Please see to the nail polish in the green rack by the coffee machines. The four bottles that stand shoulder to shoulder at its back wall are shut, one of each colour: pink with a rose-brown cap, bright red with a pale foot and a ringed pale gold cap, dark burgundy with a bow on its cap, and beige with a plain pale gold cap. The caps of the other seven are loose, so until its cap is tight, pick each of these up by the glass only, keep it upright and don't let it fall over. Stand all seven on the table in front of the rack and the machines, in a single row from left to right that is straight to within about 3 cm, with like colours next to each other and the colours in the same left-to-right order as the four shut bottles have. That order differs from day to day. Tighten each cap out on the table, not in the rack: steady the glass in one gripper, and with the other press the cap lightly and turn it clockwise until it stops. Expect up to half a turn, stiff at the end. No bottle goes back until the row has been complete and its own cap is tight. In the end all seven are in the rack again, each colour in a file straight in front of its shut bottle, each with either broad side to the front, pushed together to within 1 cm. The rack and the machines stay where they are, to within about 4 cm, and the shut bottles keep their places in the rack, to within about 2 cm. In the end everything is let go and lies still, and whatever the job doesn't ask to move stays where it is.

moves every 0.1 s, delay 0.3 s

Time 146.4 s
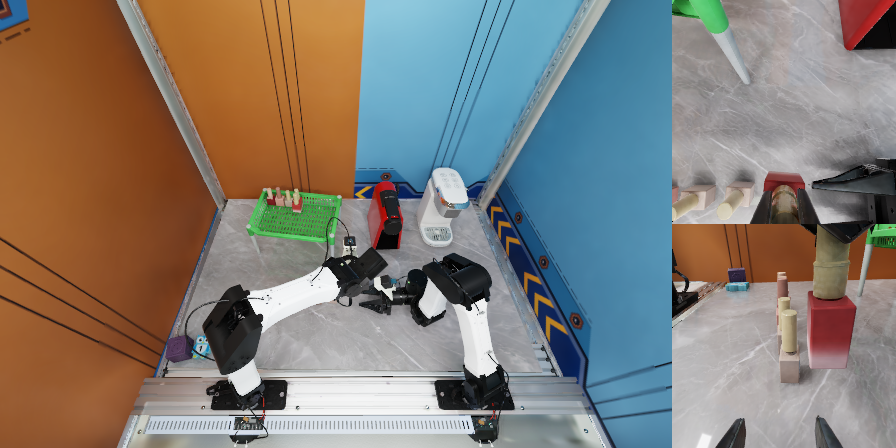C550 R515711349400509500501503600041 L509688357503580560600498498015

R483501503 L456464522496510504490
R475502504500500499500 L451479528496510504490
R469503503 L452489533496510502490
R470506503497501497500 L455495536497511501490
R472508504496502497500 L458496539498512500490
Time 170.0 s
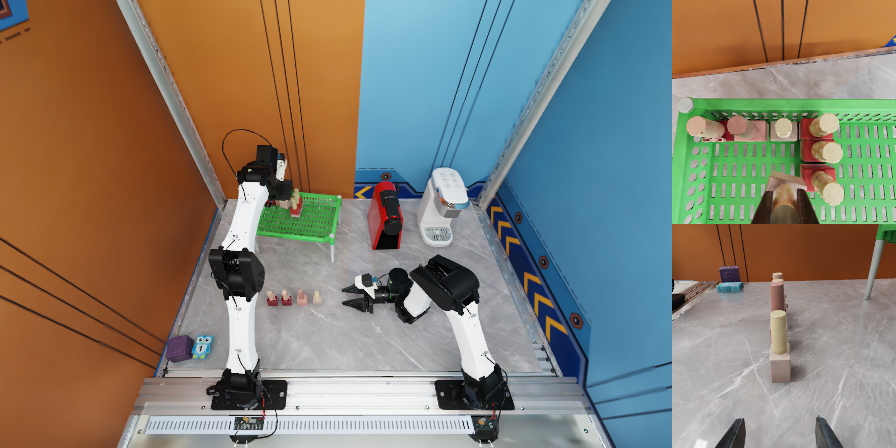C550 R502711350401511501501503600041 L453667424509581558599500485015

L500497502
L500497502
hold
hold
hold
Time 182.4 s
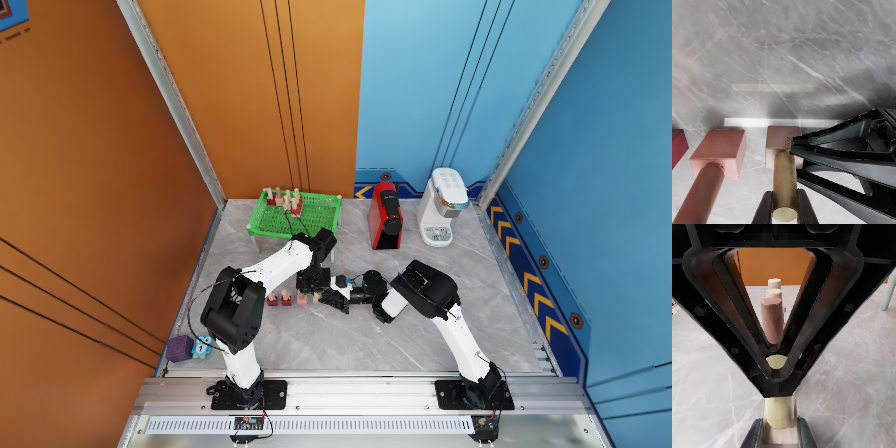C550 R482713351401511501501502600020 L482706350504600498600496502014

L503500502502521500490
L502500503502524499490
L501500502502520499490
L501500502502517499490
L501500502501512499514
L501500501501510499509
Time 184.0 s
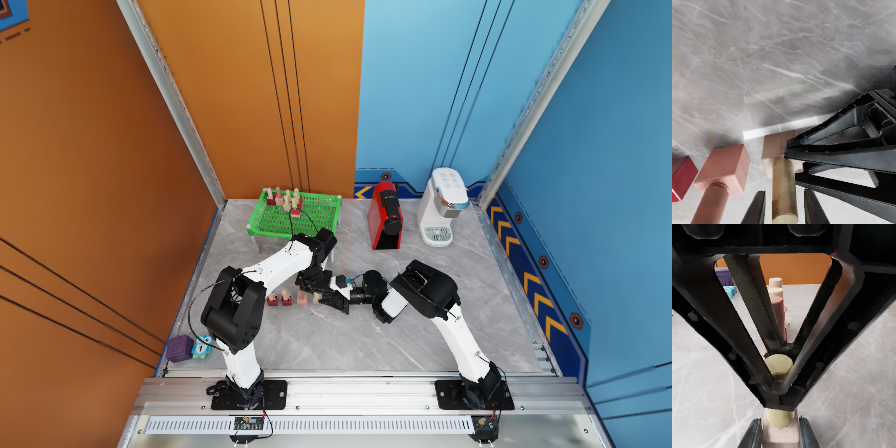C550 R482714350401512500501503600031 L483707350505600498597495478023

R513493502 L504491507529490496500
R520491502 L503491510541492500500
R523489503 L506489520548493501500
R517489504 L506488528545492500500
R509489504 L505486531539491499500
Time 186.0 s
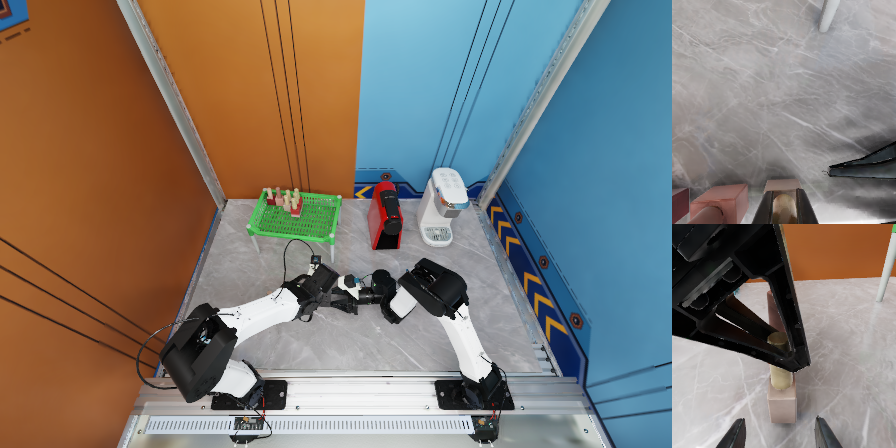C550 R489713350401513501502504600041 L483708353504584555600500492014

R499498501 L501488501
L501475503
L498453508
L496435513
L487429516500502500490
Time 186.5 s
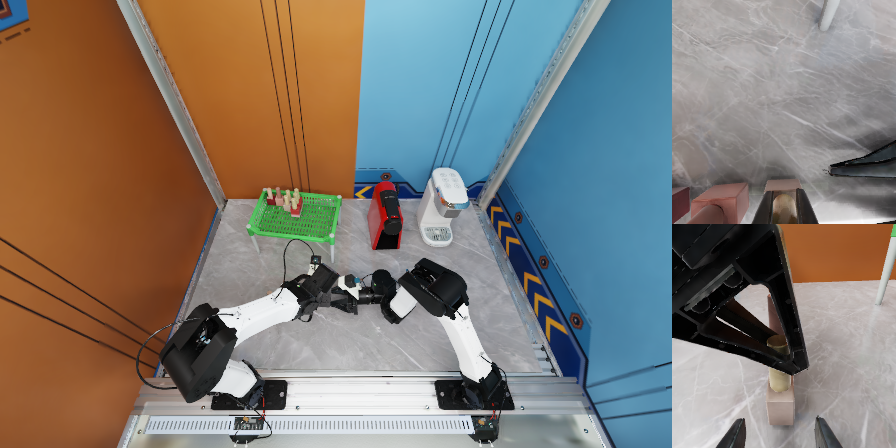C550 R489712350401512501501503600041 L483708353504584554600501492014

L479432515498503502490
L473440515496505504490
L471445516495506504490
R492500499 L466459526495507504490
R485500499500500501500 L463475536494507504490
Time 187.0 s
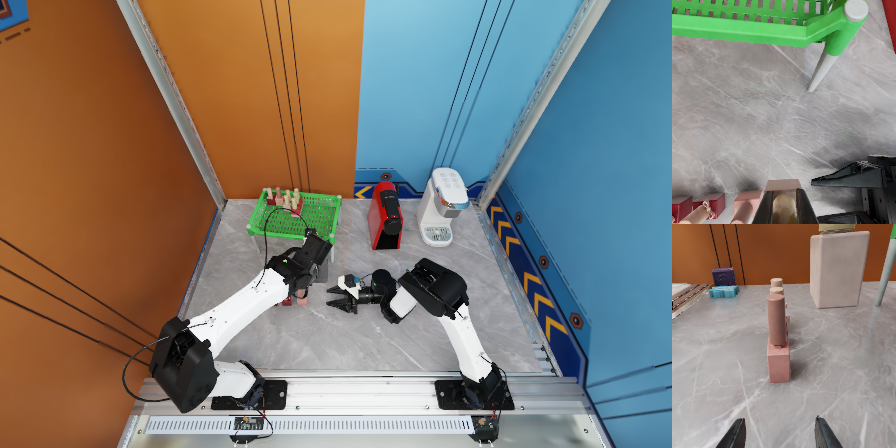C550 R489712350401512501501503600041 L480680361507581558600497493014

R478500499 L461496545492508504490
R473505496498500501500 L464506550493509503490
R474511496496501499500 L470507554495509502490
R476517498494502498500 L474504557498509501490
R487521500493503497500 L483502560500509500490
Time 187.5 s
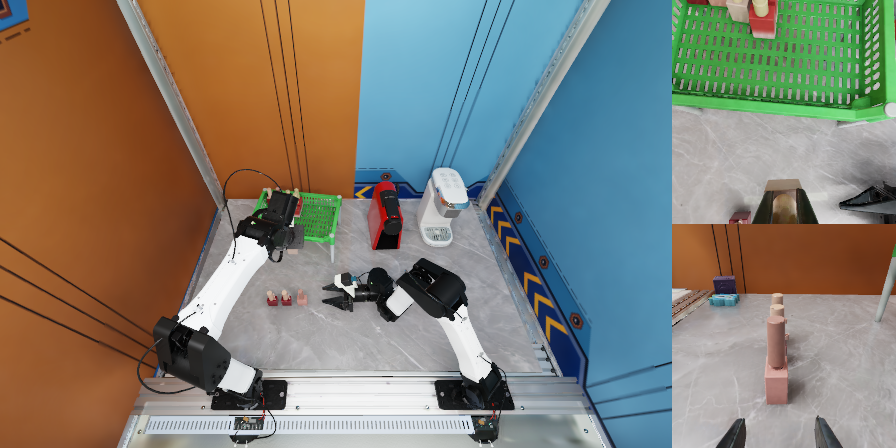C550 R486709350400509500500499600041 L465664374505582557600499493014

R494523501493503496500 L487502560500508499490
R500523501493503495500 L493504560500506499490
R501522501494503495500 L496506559499505499490
R500521501494502495500 L497507550498504499490
R500521500494502496500 L497509542497504499490
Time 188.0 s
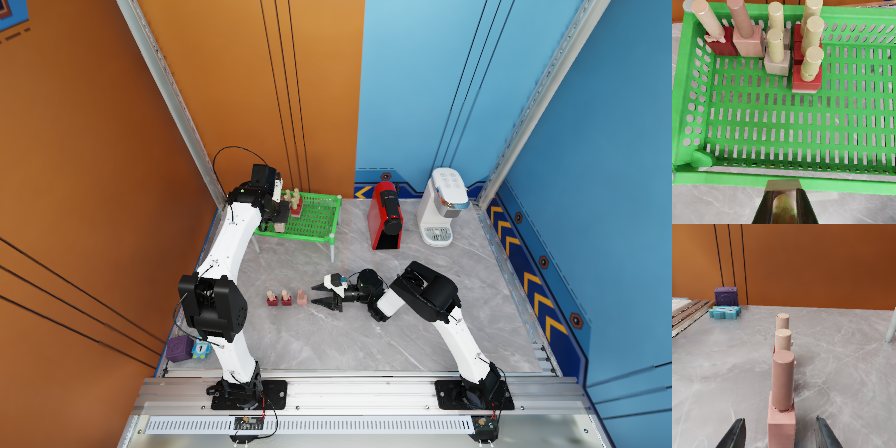C550 R477706349400505499499497600041 L452665400505584555599501489014

R500519499494502496500 L497510522496503499490
R500513499496501497500 L498510507496502499490
R500505499 L499511497496502499490
L500507499497502499490
L500506501
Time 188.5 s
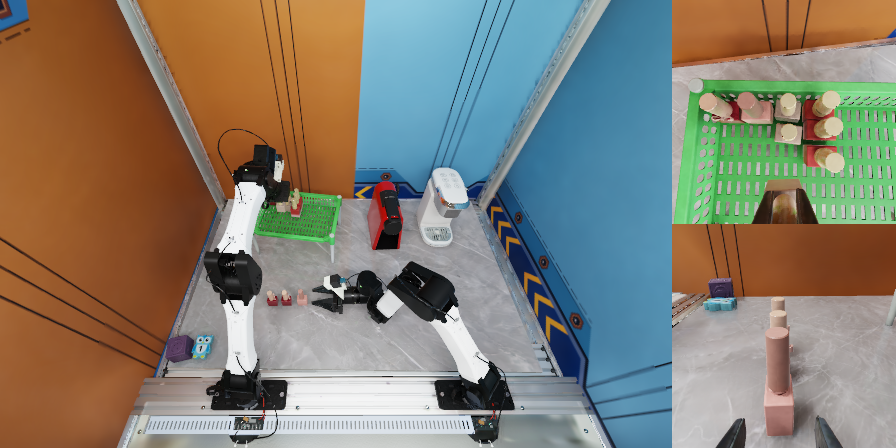C550 R477711350400508501501502600041 L451665419507583556599501486014

L500504502
L500504503
L499506503
L500505503
L500503502
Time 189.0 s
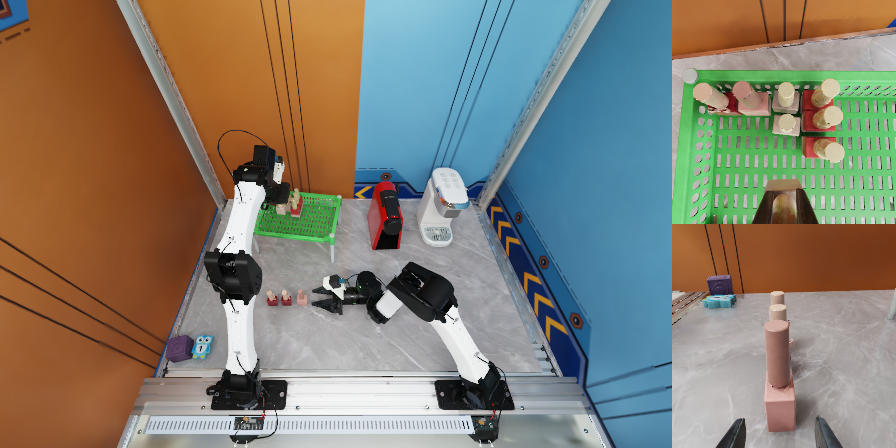C550 R477711349400509501501503600041 L451666418508584554599500485014

hold
L500498500
L500498500
L500498500
L500498500
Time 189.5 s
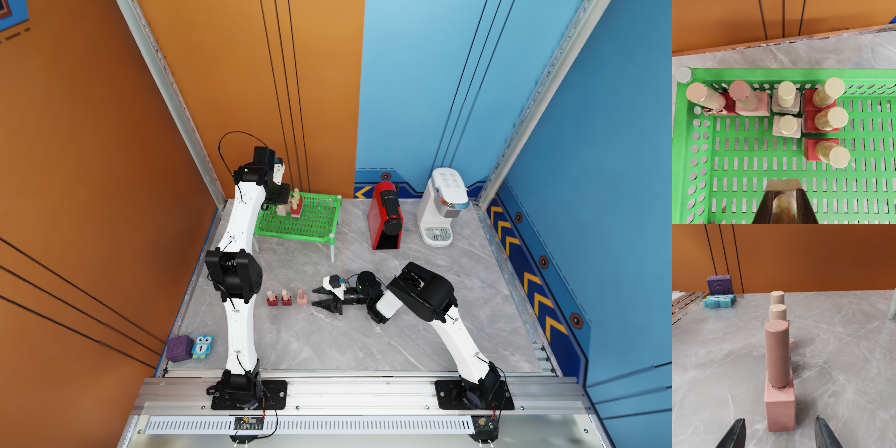C550 R477711349400509501501503600041 L451668419509585552599500484014

L500498500
L500498500
L500498500
L500498500
hold
L500498500
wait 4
L502503506
L504508511
L505514516
L506524518
L507528517
L507525515
L506519512
L507516510
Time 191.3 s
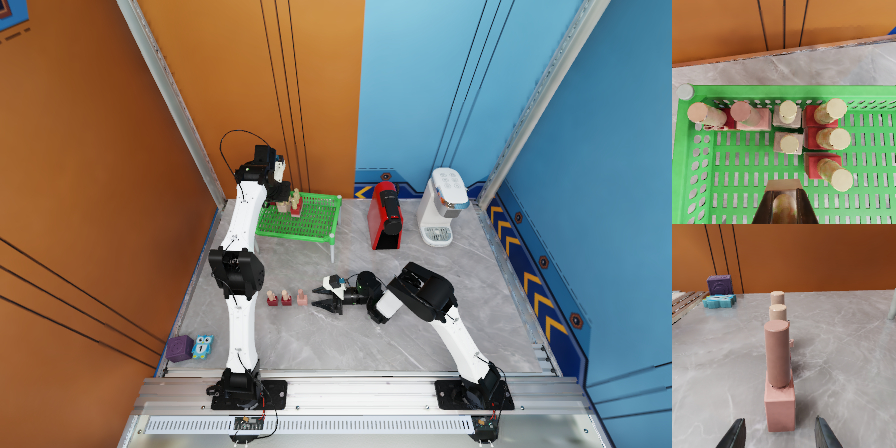C550 R477711349400509501501503600041 L451669423509583554599500484014

L507516505
L506518502
L505518501
L504518501
L503513501
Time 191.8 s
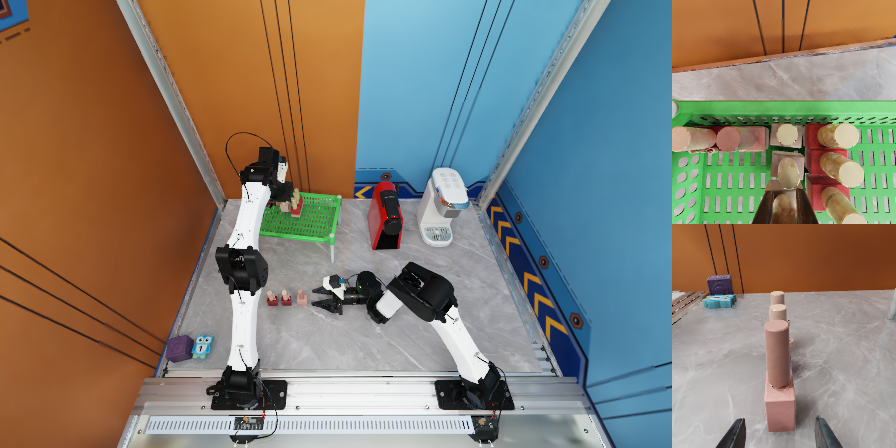C550 R477711349400509501501503600041 L453673427509583555599500484014

L502509499
L502503500
L502502500
L502502500
L502501499
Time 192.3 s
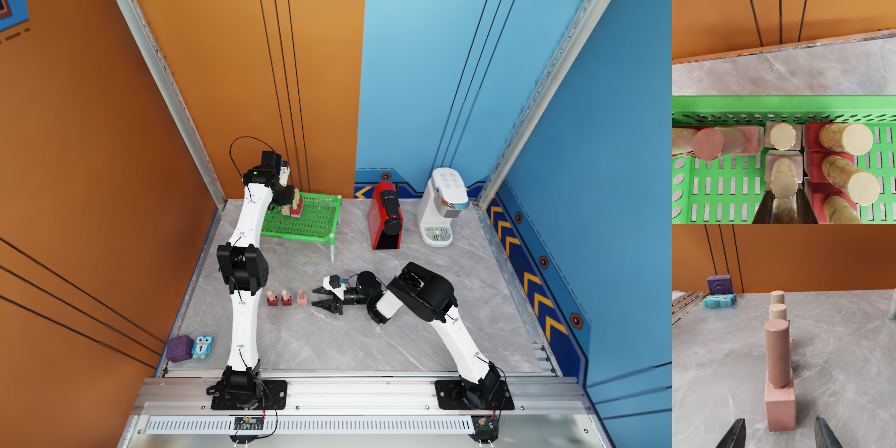C550 R477711349400509501501503600041 L453678427509585552599499484014

L502498499
L502499499
L502499498
L502499498
L501499498
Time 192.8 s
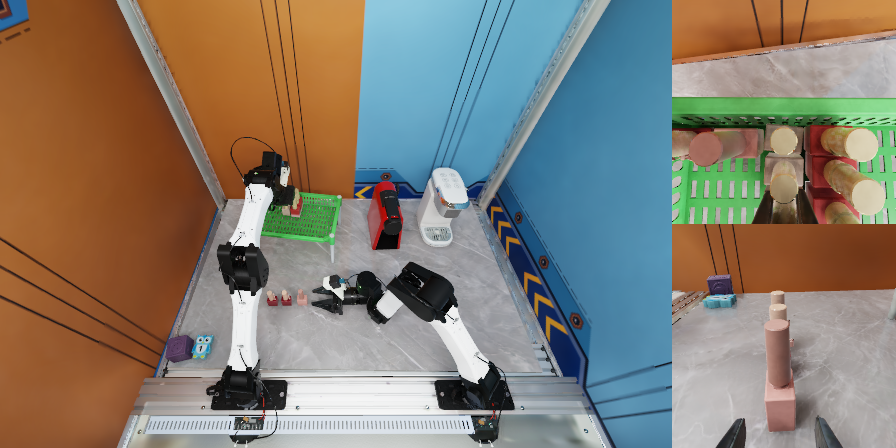C550 R477711349400509501501503600041 L453678428509585553599499485014

L501499498
L501499498
L501499498
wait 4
R494501500 L500501499
R488503499 L500502499
R484504500 L500502500500501500514
R481504500 L500502501501501500511
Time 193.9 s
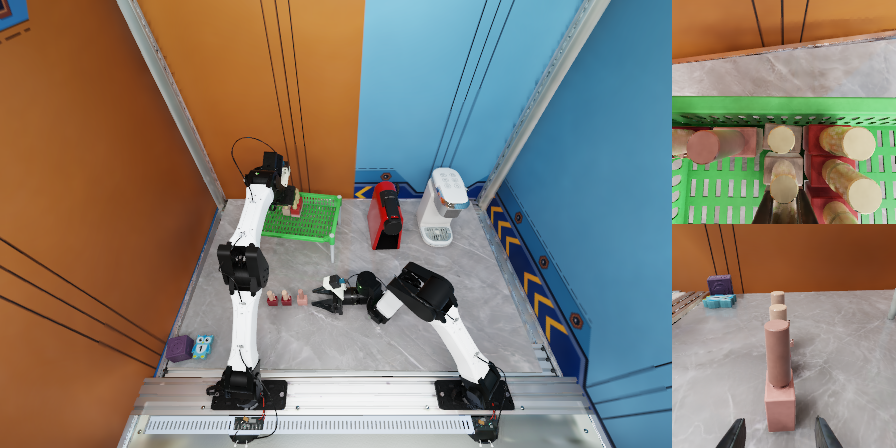C550 R477711349400509501501503600041 L453678428508585553599500485014

R482505501 L499492496501501500508
R484505502 L498480490
R489506502 L500470475500495498500
R493506502 L501467460497489496500
R495505502 L507482445491478493500
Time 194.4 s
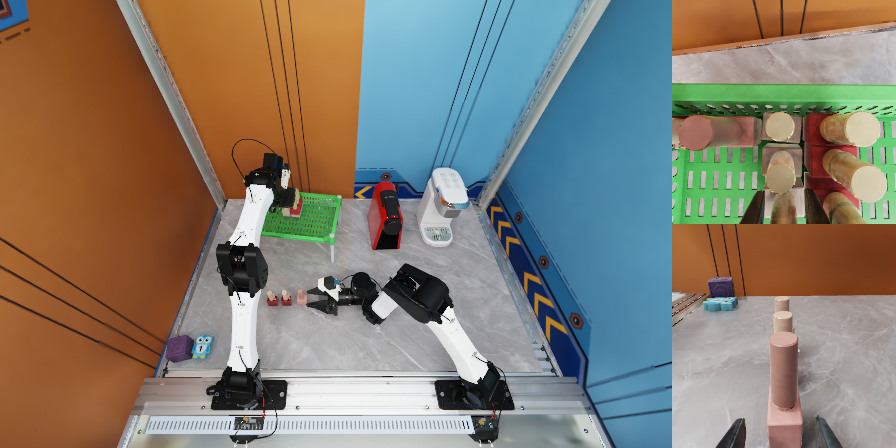C550 R472712349400508500500501600041 L453679426508586551599500485024

R496504502 L510498440487469490500
R496504502 L512515437483463489500
R496504501 L510522438481459488500
R498503500 L508522438481456489500
R499502500 L507519436482455489500
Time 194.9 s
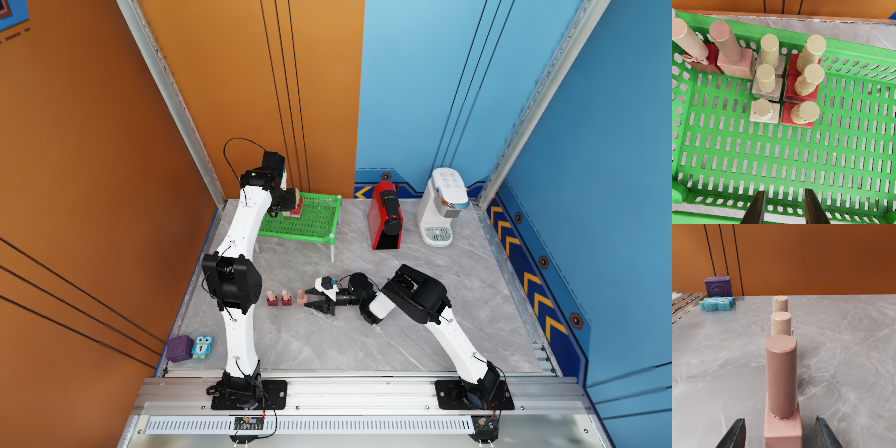C550 R471712349400508501501501600041 L458668407506588547600491503024

R500500500499500500486 L508518434482455489500
R500499500500500500486 L508518434481455489500
R500499500500500501465 L509525436481454489500
R500499500500500501472 L510533436480455489500
R500499500500500501480 L512544438479456489500
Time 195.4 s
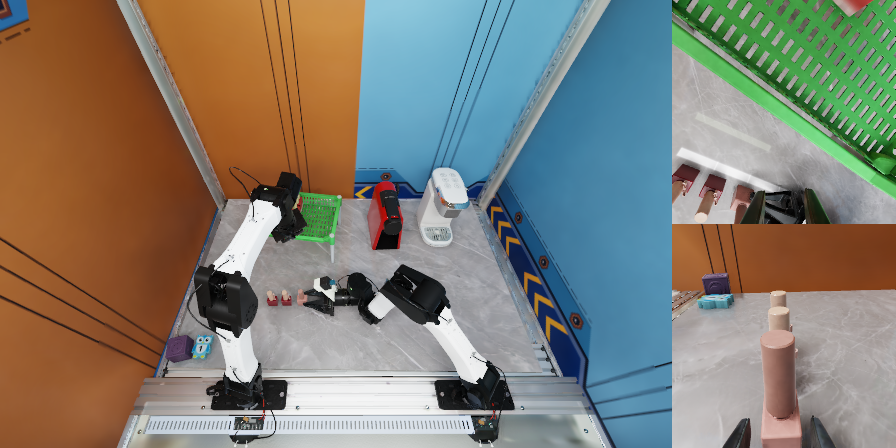C550 R470713349400510501501503600032 L464674381502596527584484551024

R500499500501500501480 L513549443481457488500
R500499500501500501480 L512545458485463490500
L512537471489469491500
L510521489494479494500
L506511498497487497500
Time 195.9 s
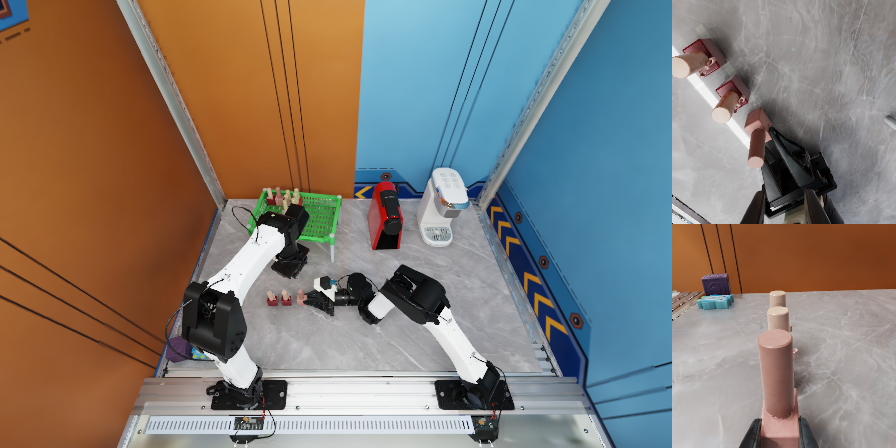C550 R470713349400509501501503600021 L468688355506600505546493588024

L503504502498493499500
L500504500497496500500
L499504498497498500500
L499504498497498501500
L499504498497499501500
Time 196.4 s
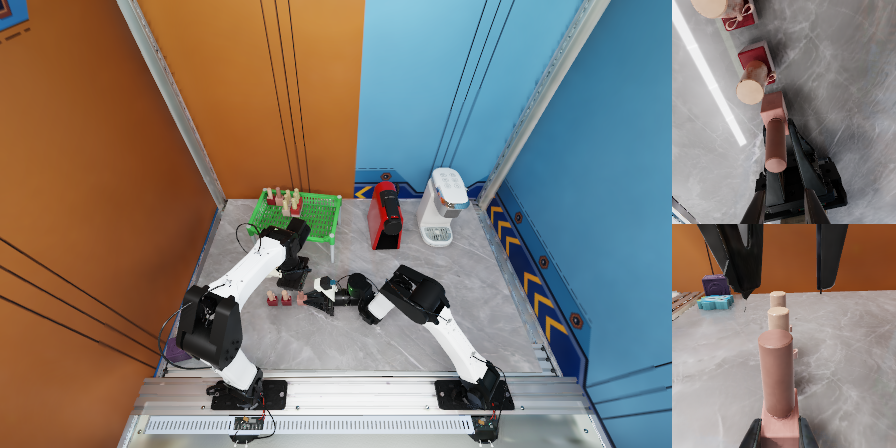C550 R470713349400509501501503600021 L471694351512599502526494596024

L498504498497499501500
L498504498
L499504498
L499504498
L499502498
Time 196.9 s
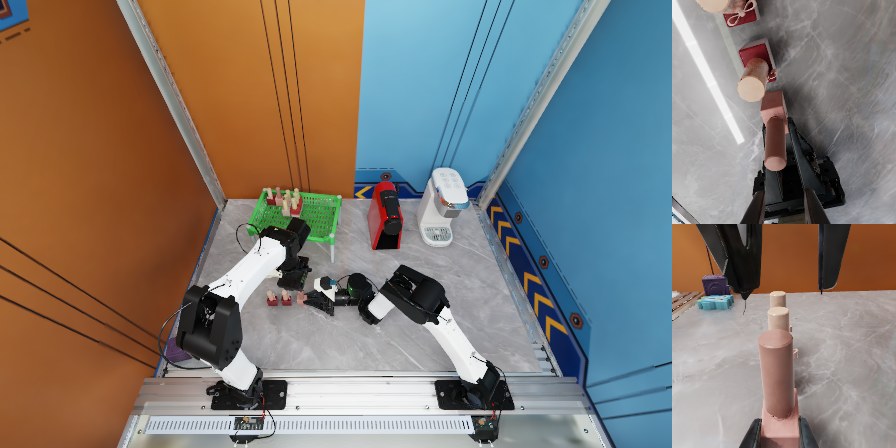C550 R470713349400509501501503600021 L471694351512599502525495597024

L500500499
hold
hold
hold
hold
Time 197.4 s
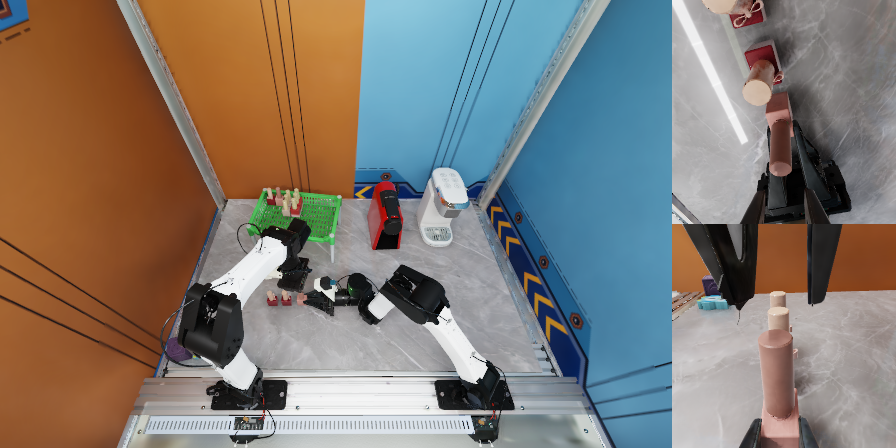C550 R470713349400509501501503600021 L471696350511599500525497597024

hold
hold
hold
hold
hold
L500502501500500502500
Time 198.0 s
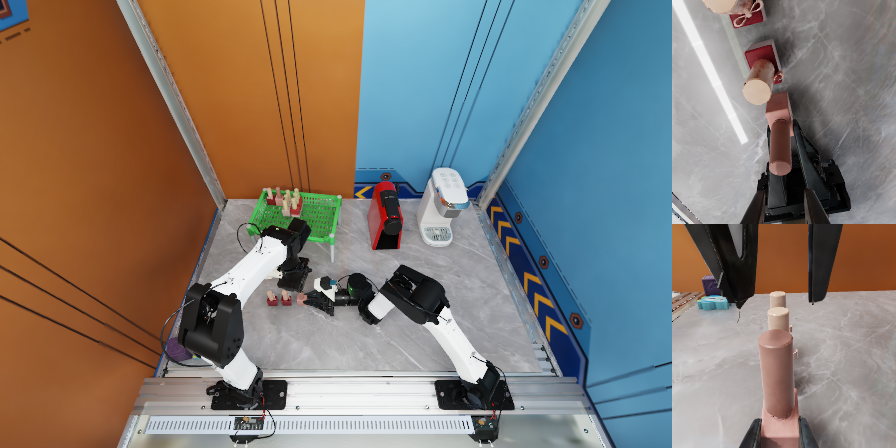C550 R470713349400509501501503600021 L471695350511599500524497597024

L499504500500500504500
L499505500500500506506
L498506500501500507506
L497506501501500508506
L496505501501500509500
L496510501501500507500
L496515501501500505500
L495517502501499504500
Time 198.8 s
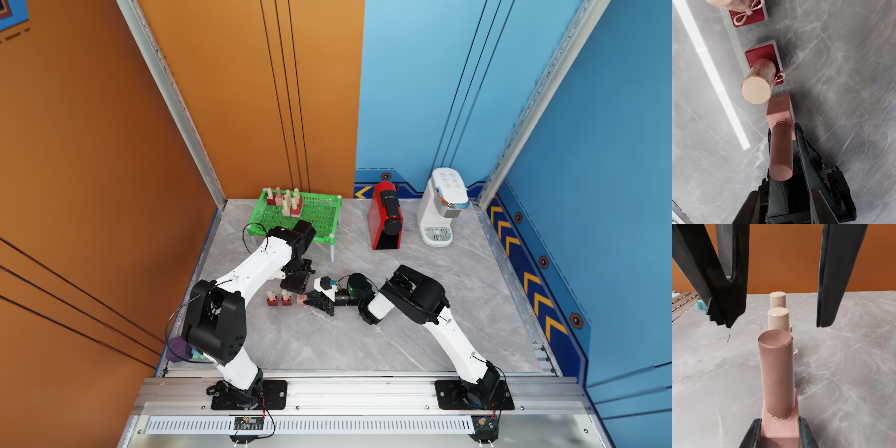C550 R470713349400509501501503600021 L472697350507600499525499597030

L496520501501499503500
L497515501
L497510501
L497506502
L497506501
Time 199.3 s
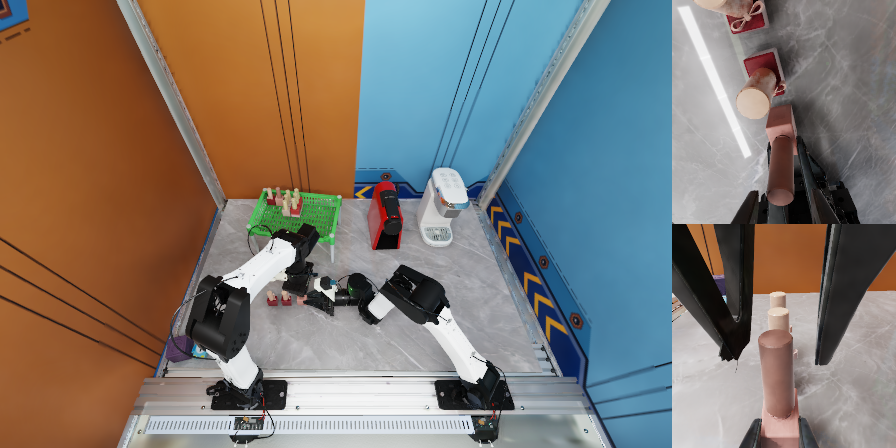C550 R470713349400509501501503600021 L471701350502600498525501597031

L497506499
L496506499501501502494
L497504499500501502494
L498501501
hold
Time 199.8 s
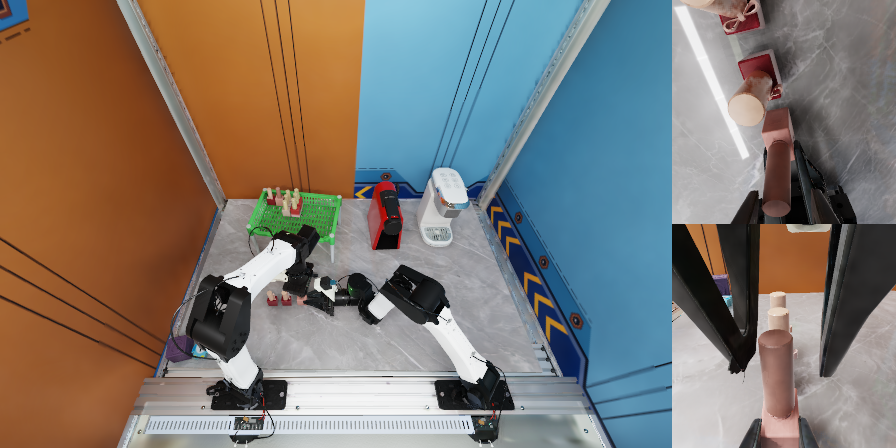C550 R470713349400509501501503600021 L471703350502600499524500597030

hold
hold
L501500500500500500475
L501500500500500500475
L501500500500500500486
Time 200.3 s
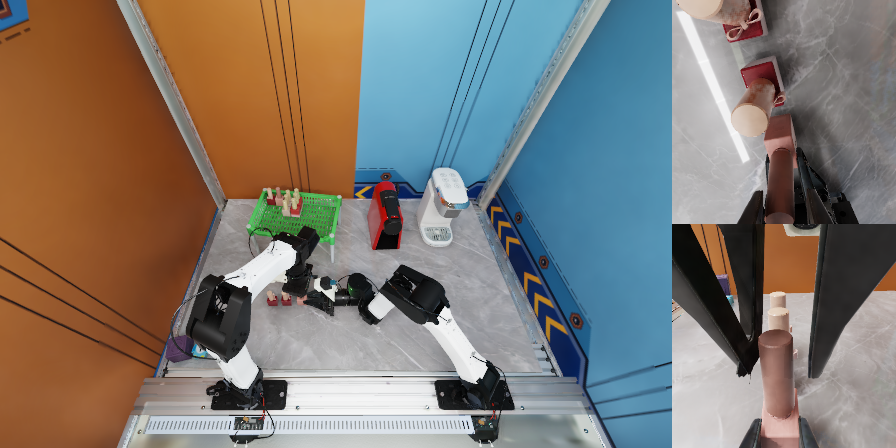C550 R470713349400509501501503600021 L470704350501600500524500597026

L501500500500500499486
L501500500500500499486
L501501500501519498490
L500502500501538497490
L500502500501554497490
L501501500501562498490
L501501500501546498490
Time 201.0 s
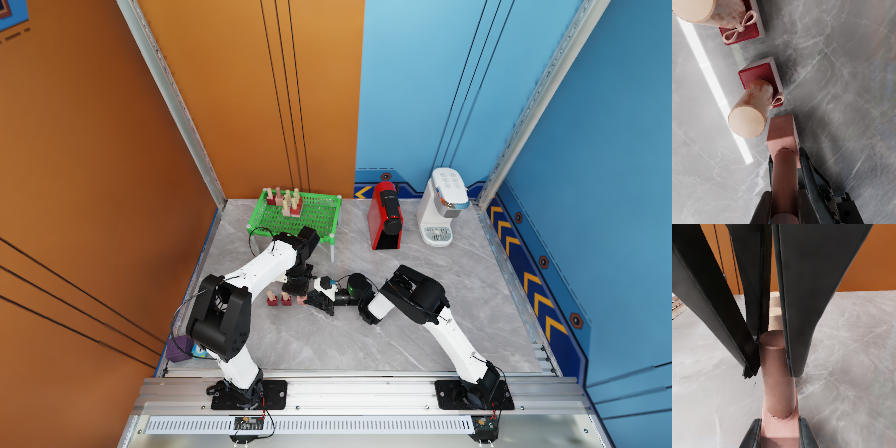C550 R470713350400509502502502600021 L470704350500600500532500595016

L501501501501529498490
L501500501501515498514
L501500501501507498508
L501500501501503498506
hold
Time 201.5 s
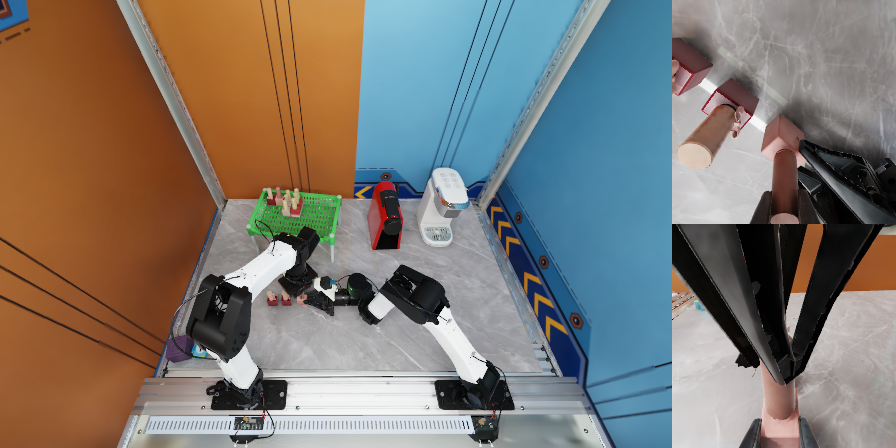C550 R470713350400509502502502600021 L470704349500600499576500564016

hold
hold
hold
L500498500500480499500
L500497500499462499500
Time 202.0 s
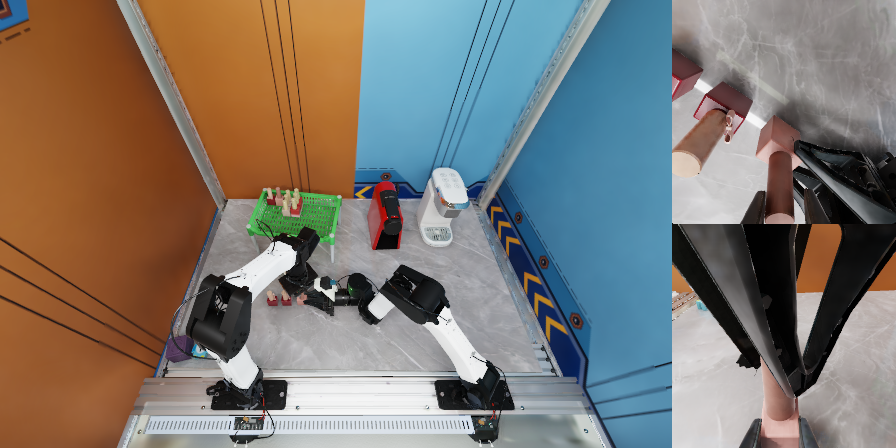C550 R470713349400509501502503600021 L471704350502600499580499560023

L500497500499446500500
L500497500500437502500
L500497500500452502500
L500497500500469502500
L499497500500483502500
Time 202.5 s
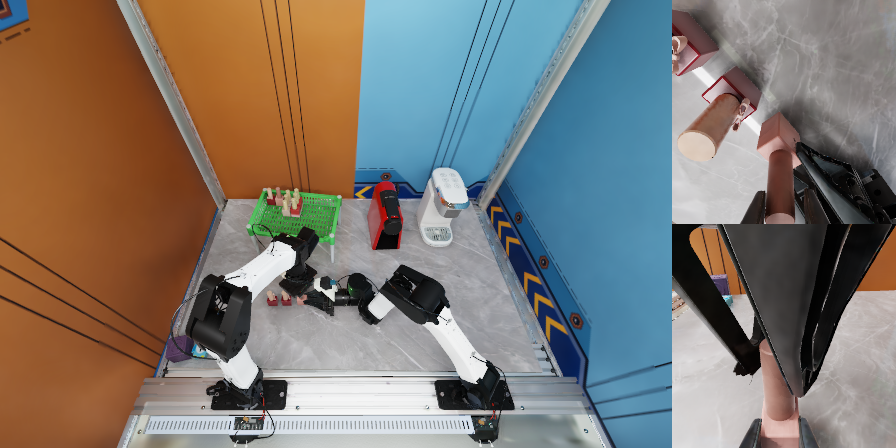C550 R470713349400509501502503600021 L471705350503600499557499582023

L499497500500491502500
L499496500500494502500
L499497500500496502477
L499497500500498502477
L499497501501499502486
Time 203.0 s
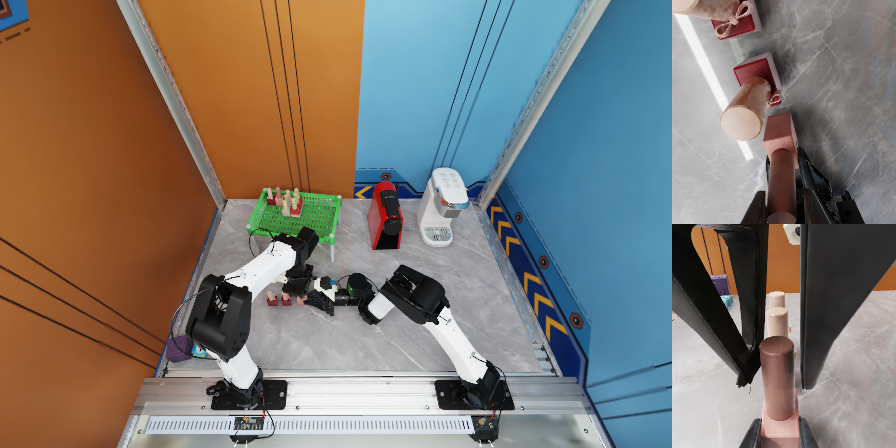C550 R470713349400509501502503600021 L471705350503600499528500596023

L499498501501500501486
L499498501501501501486
L499503501
L499507501
L499507501500505500490
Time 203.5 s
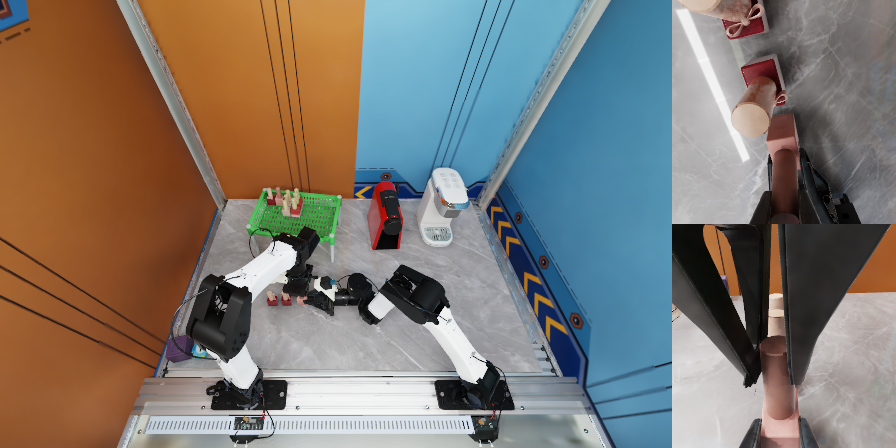C550 R470713350400508502502502600021 L471704350501600499524500597016

L499507501500509500490
L499507501501528499490
L500507501501547497490
L500507500501561498490
L501506501502568499490
L501504501501572500490
L502502502501574501490
